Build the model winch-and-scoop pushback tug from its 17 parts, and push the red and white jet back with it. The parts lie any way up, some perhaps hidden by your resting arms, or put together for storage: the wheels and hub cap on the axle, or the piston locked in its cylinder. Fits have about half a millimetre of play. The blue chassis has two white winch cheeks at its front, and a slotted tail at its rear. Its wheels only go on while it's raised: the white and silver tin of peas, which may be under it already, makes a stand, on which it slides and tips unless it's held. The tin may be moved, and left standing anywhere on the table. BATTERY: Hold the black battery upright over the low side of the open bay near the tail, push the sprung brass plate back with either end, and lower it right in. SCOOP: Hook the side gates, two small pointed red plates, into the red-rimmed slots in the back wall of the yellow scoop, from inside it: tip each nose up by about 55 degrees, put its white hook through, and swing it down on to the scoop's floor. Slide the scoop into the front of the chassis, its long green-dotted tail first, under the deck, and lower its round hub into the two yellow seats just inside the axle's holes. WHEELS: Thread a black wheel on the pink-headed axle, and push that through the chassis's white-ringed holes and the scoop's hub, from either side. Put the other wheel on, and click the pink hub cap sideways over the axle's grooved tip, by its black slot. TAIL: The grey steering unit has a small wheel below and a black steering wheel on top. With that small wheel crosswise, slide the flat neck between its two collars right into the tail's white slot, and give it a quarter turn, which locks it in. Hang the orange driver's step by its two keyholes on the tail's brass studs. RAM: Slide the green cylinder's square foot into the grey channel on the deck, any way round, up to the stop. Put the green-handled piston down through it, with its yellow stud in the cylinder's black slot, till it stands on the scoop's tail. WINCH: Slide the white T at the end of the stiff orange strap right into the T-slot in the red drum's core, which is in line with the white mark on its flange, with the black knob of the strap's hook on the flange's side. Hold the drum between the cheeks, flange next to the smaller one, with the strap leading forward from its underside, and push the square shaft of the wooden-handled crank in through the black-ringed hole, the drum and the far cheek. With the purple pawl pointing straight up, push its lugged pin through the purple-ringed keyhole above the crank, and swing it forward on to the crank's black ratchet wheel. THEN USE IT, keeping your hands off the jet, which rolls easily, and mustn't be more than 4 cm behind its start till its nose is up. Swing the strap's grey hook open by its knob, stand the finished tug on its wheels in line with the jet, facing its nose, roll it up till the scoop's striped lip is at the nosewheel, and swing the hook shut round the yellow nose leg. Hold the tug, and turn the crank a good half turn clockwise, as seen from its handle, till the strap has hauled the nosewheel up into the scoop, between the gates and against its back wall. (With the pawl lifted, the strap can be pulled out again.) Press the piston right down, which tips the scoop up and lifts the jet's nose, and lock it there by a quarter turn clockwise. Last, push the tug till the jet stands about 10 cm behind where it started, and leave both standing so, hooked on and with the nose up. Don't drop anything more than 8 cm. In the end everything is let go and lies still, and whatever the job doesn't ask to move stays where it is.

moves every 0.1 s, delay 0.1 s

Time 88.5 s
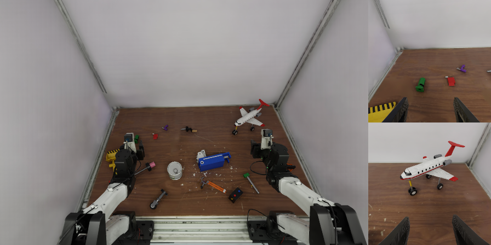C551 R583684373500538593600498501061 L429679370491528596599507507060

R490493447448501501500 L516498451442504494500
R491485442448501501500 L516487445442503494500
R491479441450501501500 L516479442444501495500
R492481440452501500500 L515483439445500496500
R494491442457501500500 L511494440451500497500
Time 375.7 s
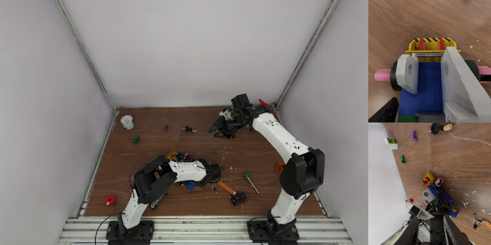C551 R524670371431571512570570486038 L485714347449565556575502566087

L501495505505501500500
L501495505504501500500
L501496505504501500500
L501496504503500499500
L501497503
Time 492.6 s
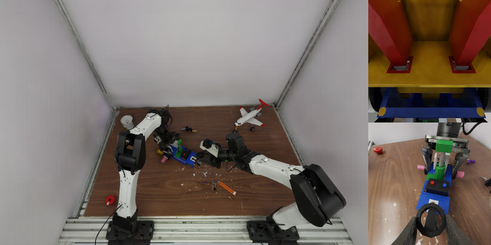C551 R510691353416548523527501596041 L479707370544586474551501586072

R501512495
R501512495497499500490
R501513495497499499490
R501511495497499499490
R500506497
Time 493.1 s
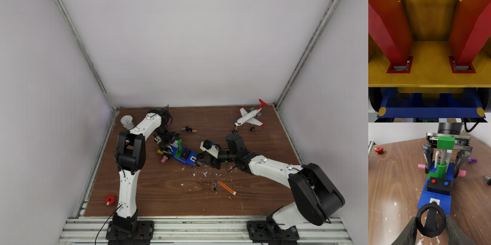C551 R510693352415548522527502596041 L479707370544586474551501586072

R500502498
hold
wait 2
R499501501
R497501502
R495501503
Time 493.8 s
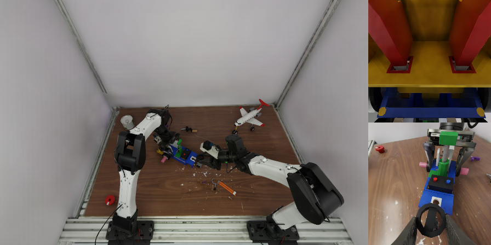C551 R510694352415549521526503597041 L479707370544586474551501586072

R494499505501499501490
R495497505
R496494505
R496491504
R496491504
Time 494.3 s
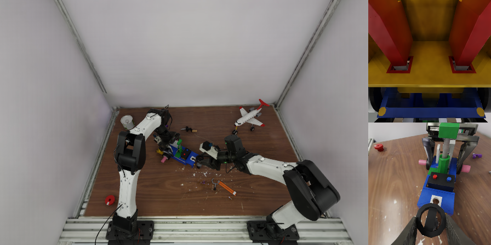C551 R510696352415549520526504597041 L479707370544586474551501586072

R496492503
R496492504
R497492504
R497493503
R499496501
hold
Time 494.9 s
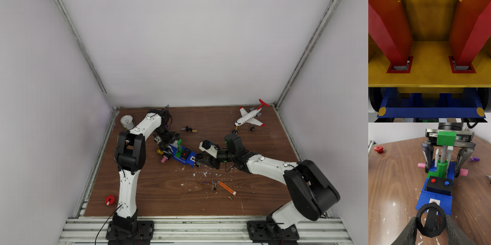C551 R509694353415548521526503597041 L479707370544586474551501586072

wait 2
R499499499500501499490
R498498498
R498498498
hold
R501498502
R502499502
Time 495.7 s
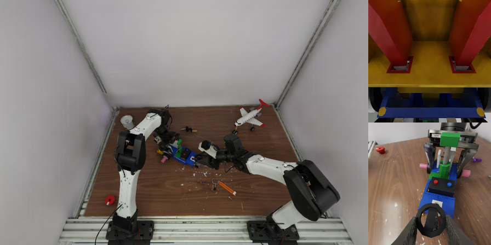C551 R508694352415548520525503597041 L479707370544586474551501586072

R502498501
hold
hold
hold
hold
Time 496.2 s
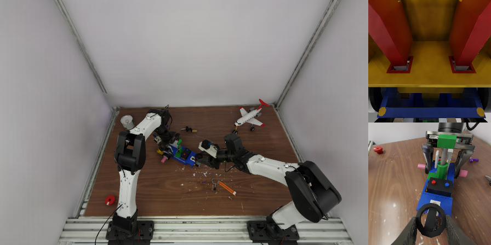C551 R509694353415548522527502596041 L479707370544586474551501586072

hold
hold
hold
R499501500
hold
R499502499
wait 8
R500502500
R500503500
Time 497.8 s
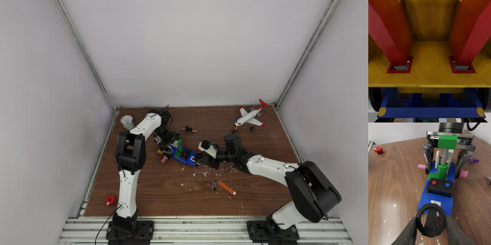C551 R508693353415548522526502596041 L479707370544586474551501586072

R500503499
R500503499
R500503499
R501503499
R501504500
R501504500
R501504500
R501502501
hold
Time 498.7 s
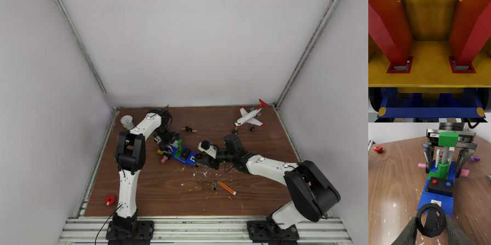C551 R508694352415549522526503596041 L479707370544586474551501586072

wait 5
R500498500
R500497500
R500497500
R500497500
R500497500
R499497500
R499497500
R500497500
R500497500
R500497500
R499497500
R499496501
R499496501
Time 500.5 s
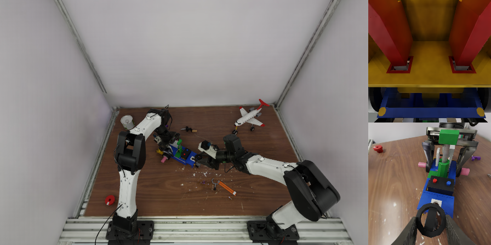C551 R508695352416549521526503596041 L479707370544586474551501586072

R500497500
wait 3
R500499500
R500499501
R499500502
R498500503
R498500504
R498499504500499501490
R498500504
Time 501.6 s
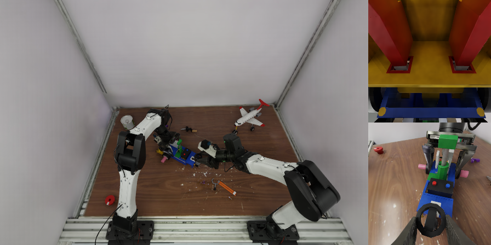C551 R508693353415548521526502597041 L479707370544586474551501586072

R498501503
R497502503
R496503504
R495503504
R494503505
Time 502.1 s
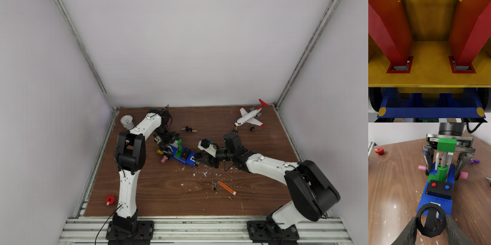C551 R508693353415548521525503597041 L479707370543586474551501586072

R494503505
R494503506
R495502506
R495502505
R495501505
